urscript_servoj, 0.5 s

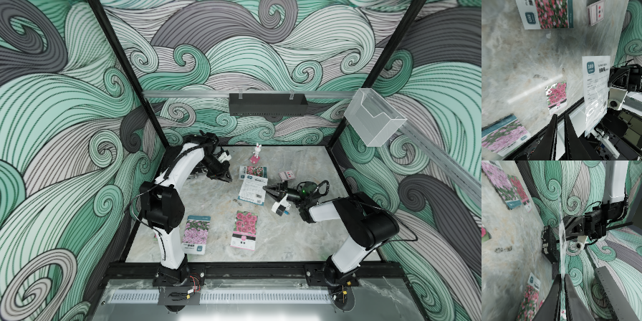R joints 18 103 29 77 -56 -72, 305 -51 171, 26 97 3, 22 -9 97, 3. L joints -15 112 108 -84 34 -4, 340 114 191, -12 -55 -83, -17 -81 56, 8. Camera -55 60 795, 64 0 -77, 0 -100 0
servoj([0.3190, 1.7914, 0.5077, 1.3471, -0.9843, -1.2592]) # right
rq_move(247) # right
servoj([-0.2633, 1.9551, 1.8785, -1.4580, 0.5928, -0.0761]) # left
rq_move(231) # left

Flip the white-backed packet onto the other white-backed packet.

servoj([0.3182, 1.7904, 0.5083, 1.3184, -0.9883, -0.2722]) # right
rq_move(255) # right
servoj([-0.2071, 1.7212, 1.7075, -1.4743, 0.3359, -0.1724]) # left
rq_move(233) # left
